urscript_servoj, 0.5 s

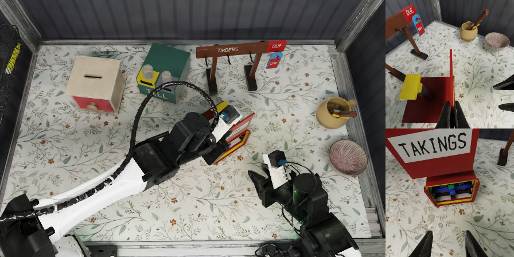R joints 19 28 16 -20 -11 2, 215 -188 136, 71 48 -51, 49 -86 -13, 36. L joints -54 93 73 -10 1 3, 291 -94 233, 49 -70 -52, -83 -56 -3, 4. Camera 1 2 928, 40 -1 -92, -1 -100 1
servoj([0.3386, 0.4892, 0.2866, -0.3405, -0.1882, 0.0297]) # right
rq_move(154) # right
servoj([-0.9417, 1.6290, 1.2674, -0.1811, 0.0174, 0.0471]) # left
rq_move(245) # left

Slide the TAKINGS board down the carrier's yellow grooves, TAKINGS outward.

servoj([0.2665, 0.4228, 0.1925, -0.2811, -0.2613, -0.1303]) # right
rq_move(153) # right
servoj([-0.9426, 1.6643, 1.2423, -0.1041, 0.0282, 0.0269]) # left
rq_move(255) # left
